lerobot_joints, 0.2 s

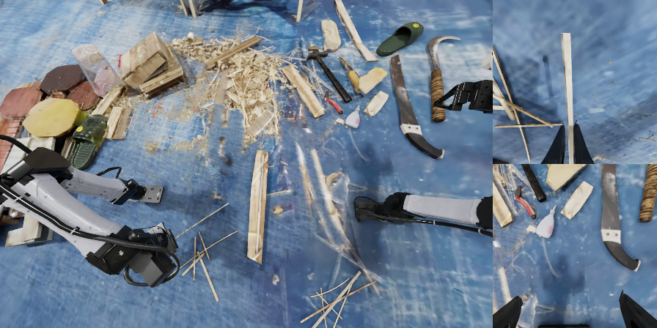R joints -14 78 98 -85 -6 -11, 273 -538 303, 45 1 -89, -2 -100 -2, 92. L joints -127 91 62 -62 0 105, -161 279 76, 1 1 -100, 78 62 1, 6. Camera -82 -2 722, 32 7 -94, 8 -100 -4
{"right_j1.pos": -13.9, "right_j2.pos": 77.7, "right_j3.pos": 97.7, "right_j4.pos": -84.6, "right_j5.pos": -6.3, "right_j6.pos": -10.5, "right_grip.pos": 100, "left_j1.pos": -127.2, "left_j2.pos": 91.0, "left_j3.pos": 61.8, "left_j4.pos": -61.9, "left_j5.pos": 0.4, "left_j6.pos": 104.6, "left_grip.pos": 7}

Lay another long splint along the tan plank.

{"right_j1.pos": -13.9, "right_j2.pos": 77.7, "right_j3.pos": 97.7, "right_j4.pos": -84.6, "right_j5.pos": -6.3, "right_j6.pos": -10.5, "right_grip.pos": 100, "left_j1.pos": -122.9, "left_j2.pos": 93.6, "left_j3.pos": 64.9, "left_j4.pos": -61.6, "left_j5.pos": 0.5, "left_j6.pos": 104.5, "left_grip.pos": 0}
